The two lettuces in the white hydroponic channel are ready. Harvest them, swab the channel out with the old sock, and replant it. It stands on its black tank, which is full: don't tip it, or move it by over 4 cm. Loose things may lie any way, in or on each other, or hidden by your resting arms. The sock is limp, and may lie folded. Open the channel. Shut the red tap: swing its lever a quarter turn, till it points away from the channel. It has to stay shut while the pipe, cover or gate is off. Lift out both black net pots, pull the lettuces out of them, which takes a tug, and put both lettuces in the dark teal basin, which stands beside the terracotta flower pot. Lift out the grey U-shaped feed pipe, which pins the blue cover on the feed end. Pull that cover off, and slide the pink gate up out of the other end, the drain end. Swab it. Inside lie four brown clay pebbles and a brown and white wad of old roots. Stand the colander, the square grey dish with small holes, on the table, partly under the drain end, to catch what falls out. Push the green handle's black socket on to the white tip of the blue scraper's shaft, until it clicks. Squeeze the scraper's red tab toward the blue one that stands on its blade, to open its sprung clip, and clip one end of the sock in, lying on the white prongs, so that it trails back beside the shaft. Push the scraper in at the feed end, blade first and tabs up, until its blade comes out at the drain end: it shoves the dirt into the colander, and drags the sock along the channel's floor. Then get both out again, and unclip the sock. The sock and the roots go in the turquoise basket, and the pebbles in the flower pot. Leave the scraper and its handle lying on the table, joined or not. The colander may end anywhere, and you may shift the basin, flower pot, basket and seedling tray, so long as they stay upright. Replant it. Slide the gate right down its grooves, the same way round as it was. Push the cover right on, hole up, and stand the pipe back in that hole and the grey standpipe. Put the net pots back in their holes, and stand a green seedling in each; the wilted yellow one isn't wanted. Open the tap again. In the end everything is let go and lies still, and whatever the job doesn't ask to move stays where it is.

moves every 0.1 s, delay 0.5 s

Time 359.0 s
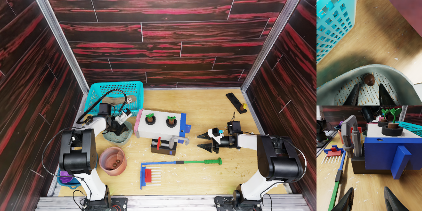C551 R542695350403520512513501599045 L442711381536583542572503431032

L499511496
L499508497
L499507497
L499507497
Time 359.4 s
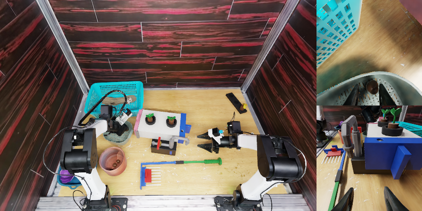C551 R542695350403520512513501599045 L442714382536582544573505432032

L499507496
L499505497500500501477
L499503499500500501477
L500501500500500500488
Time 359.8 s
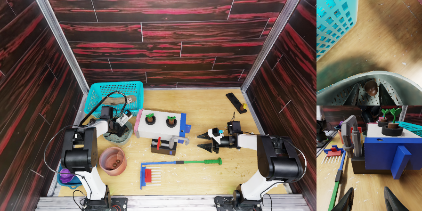C551 R542695350403520512513501599045 L442715382535583544574505432032

L500501499500500500490
L500501499499500500490
L500501499499500500490
hold
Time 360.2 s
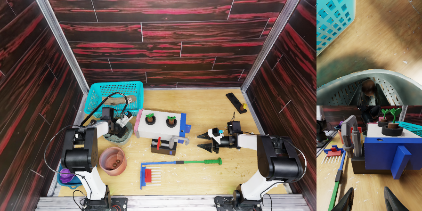C551 R542695350403520512513501599045 L442717381534583544574506433020

hold
hold
hold
L499495493497501500490
